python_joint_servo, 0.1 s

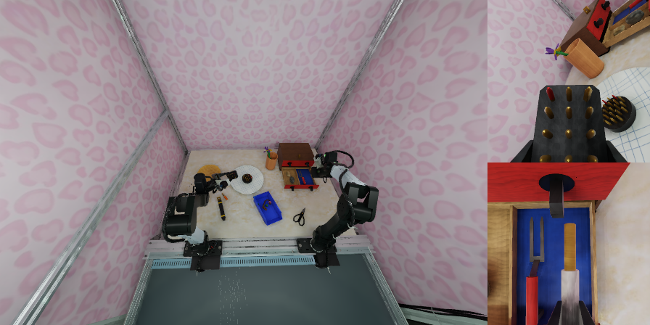R joints -15 96 69 -34 -7 -11, 402 -393 114, 49 -1 -87, -5 -100 -2, 12. L joints 1 88 28 49 57 56, 353 171 173, 56 -82 -12, -62 -31 -72, 48. Camera -134 87 887, 64 -1 -77, -2 -100 -1
right.servo_j([-0.269, 1.674, 1.205, -0.592, -0.128, -0.188])
right.gripper.move(0.012)
left.servo_j([0.023, 1.539, 0.487, 0.859, 0.993, 0.980])
left.gripper.move(0.048)

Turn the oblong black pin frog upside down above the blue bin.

right.servo_j([-0.257, 1.739, 1.129, -0.471, -0.091, -0.205])
right.gripper.move(0.000)
left.servo_j([0.023, 1.539, 0.487, 0.861, 0.993, 0.980])
left.gripper.move(0.036)
